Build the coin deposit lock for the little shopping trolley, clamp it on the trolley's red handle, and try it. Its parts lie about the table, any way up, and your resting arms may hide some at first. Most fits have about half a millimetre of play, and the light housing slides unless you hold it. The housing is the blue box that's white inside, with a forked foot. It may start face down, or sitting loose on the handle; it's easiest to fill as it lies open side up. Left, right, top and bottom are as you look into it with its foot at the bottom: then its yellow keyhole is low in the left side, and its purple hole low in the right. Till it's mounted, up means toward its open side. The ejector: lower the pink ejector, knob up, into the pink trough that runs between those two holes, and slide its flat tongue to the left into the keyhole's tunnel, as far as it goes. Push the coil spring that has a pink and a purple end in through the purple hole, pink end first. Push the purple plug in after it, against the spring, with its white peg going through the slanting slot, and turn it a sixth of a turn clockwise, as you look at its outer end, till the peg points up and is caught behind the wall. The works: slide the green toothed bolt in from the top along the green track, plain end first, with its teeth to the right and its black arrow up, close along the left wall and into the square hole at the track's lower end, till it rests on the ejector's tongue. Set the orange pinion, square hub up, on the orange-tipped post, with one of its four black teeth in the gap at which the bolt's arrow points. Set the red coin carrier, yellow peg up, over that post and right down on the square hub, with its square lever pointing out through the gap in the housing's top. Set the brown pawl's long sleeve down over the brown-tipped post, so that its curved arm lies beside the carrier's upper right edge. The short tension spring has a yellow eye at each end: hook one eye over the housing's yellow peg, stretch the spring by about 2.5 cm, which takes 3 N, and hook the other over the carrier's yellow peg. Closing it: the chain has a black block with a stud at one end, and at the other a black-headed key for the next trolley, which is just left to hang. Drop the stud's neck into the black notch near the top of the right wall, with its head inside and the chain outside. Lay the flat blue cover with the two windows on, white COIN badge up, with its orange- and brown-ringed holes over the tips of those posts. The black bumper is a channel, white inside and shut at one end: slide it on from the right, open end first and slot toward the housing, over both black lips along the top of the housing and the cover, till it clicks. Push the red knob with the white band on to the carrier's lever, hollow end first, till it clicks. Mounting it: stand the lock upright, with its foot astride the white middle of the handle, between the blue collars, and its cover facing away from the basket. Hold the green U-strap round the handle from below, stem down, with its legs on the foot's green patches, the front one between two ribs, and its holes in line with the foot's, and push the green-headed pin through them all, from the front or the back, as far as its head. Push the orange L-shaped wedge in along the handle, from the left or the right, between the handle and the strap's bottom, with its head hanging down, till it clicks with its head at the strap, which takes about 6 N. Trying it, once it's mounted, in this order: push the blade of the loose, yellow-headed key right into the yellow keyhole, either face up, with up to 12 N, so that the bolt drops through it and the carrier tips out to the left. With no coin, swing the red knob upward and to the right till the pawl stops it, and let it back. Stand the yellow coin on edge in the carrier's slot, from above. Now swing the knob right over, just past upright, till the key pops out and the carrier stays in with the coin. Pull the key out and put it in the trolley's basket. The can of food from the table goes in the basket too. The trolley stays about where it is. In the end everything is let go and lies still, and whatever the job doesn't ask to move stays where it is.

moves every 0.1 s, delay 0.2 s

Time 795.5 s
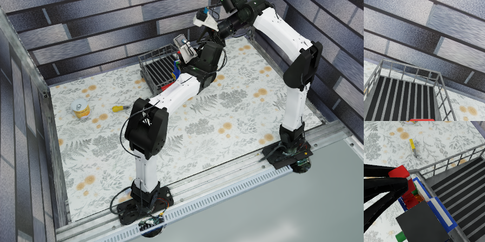C554 R513659451422562497500505600048 L498663446453523585580470552016

L501520500495501502500
L502520500495501502500
L502520500495502503500
L500500500500500500500
hold
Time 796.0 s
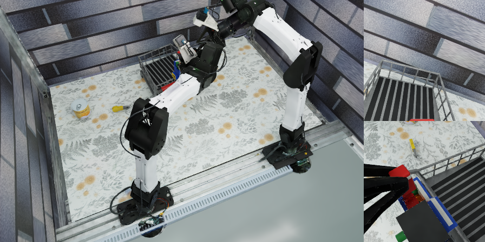C554 R513659451422562497500505600048 L497663446453522585580469552016

hold
hold
L500503499496501502500
L500505498493502503500
L500503498492503502500
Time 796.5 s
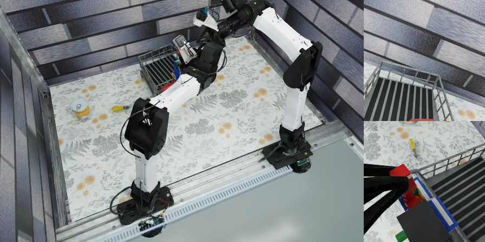C554 R513659451422562497500505600048 L497663446453522585579469552016

L500501498493503502500
L500501499495502501500
L500501499497501501500
hold
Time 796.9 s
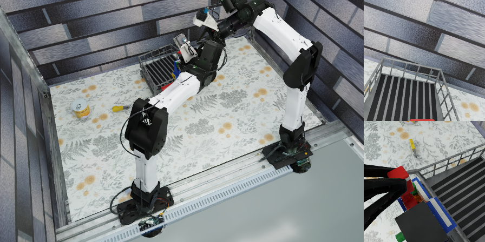C554 R513659451422562497500505600048 L498663445454526585581474552016

hold
hold
L499504500
L498507500498499502500
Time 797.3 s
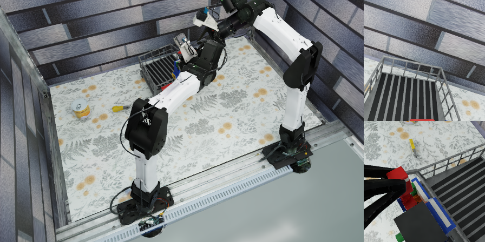C554 R513659451422562497500505600048 L498663445455527585582474552016

L497510500498498502500
L497511500498498502500
L498512501498498502500
L498513501498498502500
L499512501498500502500
L499510501497502502500
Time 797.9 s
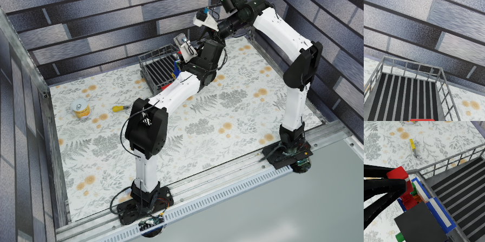C554 R513659451422562497500505600048 L498663445454526585581473552016

L497508500497502502500
L495506499498502502500
L498505498
L502505496498500502500
